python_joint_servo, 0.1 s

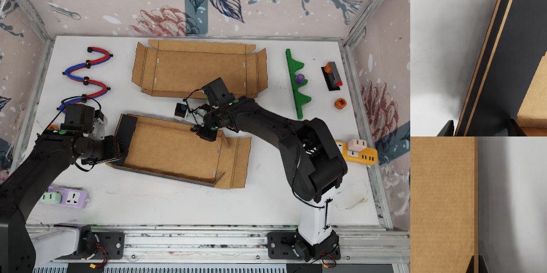R joints 35 119 79 -23 -23 -41, 351 13 34, 11 56 -82, 98 -18 0, 2. L joints -4 78 43 -39 12 -15, 259 249 58, 24 -22 -94, 13 -96 26, 50. Camera -12 -4 847, 38 -2 -92, 0 -100 2
right.servo_j([0.603, 2.074, 1.379, -0.406, -0.408, -0.707])
right.gripper.move(0.002)
left.servo_j([-0.063, 1.361, 0.754, -0.684, 0.208, -0.265])
left.gripper.move(0.050)

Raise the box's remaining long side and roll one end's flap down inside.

right.servo_j([0.599, 2.075, 1.372, -0.401, -0.415, -0.716])
right.gripper.move(0.000)
left.servo_j([-0.012, 1.369, 0.728, -0.629, 0.279, 0.019])
left.gripper.move(0.041)
